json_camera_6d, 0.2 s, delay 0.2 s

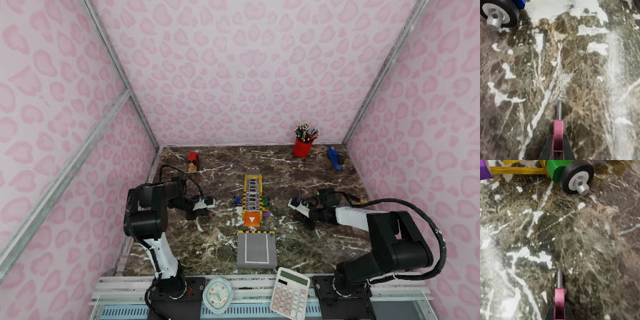R 255 261 905, -57 29 77, 44 -69 58, 8. L -156 248 924, 65 48 59, 3 76 -65, 8. Camera 876, -2 -65 -76
{"right": {"position": [0.255, 0.261, 0.905], "rotation": [-0.698, -0.666, -0.264, 0.437, -0.688, 0.579], "gripper": 0.008}, "left": {"position": [-0.156, 0.248, 0.924], "rotation": [0.758, -0.441, -0.480, 0.031, 0.760, -0.649], "gripper": 0.008}}

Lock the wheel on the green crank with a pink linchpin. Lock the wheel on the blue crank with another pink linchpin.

{"right": {"position": [0.254, 0.247, 0.886], "rotation": [-0.698, -0.665, -0.266, 0.437, -0.689, 0.579], "gripper": 0.000}, "left": {"position": [-0.156, 0.233, 0.905], "rotation": [0.759, -0.440, -0.480, 0.031, 0.760, -0.649], "gripper": 0.000}}
